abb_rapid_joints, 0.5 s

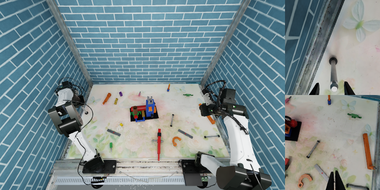R joints -15 62 68 -61 -17 -22, 275 -323 257, 60 14 -79, 23 -97 0, 0. L joints 29 116 98 -57 1 4, 397 520 115, 24 11 -97, 41 -91 0, 36. Camera -123 35 861, 64 0 -77, 0 -100 -1
T_ROB_R: MoveAbsJ [-14.8,61.9,68.0,-60.8,-17.4,-22.4], vmax, fine, tool0;
T_ROB_R: g_MoveTo 0.0;
T_ROB_L: MoveAbsJ [29.1,116.1,98.4,-57.0,1.3,4.4], vmax, fine, tool0;
T_ROB_L: g_MoveTo 36.3;

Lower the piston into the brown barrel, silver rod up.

T_ROB_L: MoveAbsJ [28.8,117.3,95.7,-54.2,1.4,3.5], vmax, fine, tool0;
T_ROB_L: g_MoveTo 36.2;
